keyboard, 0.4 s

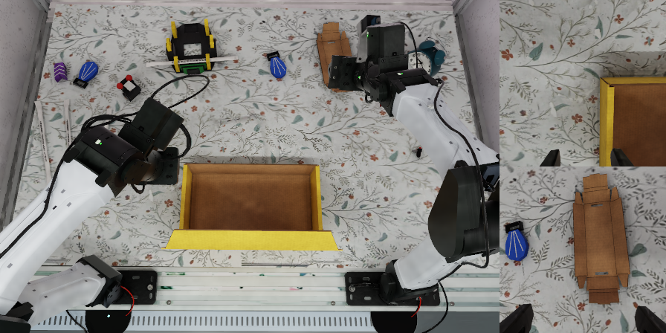R 230 740 475, -13 77 63, 99 13 4, 83. L -171 710 233, 1 96 28, 100 -1 -3, 36. Camera 867, 1 95 31, 100 -1 0

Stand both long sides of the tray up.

R> d7 f15 w19 i4 z8 L> s1 x1
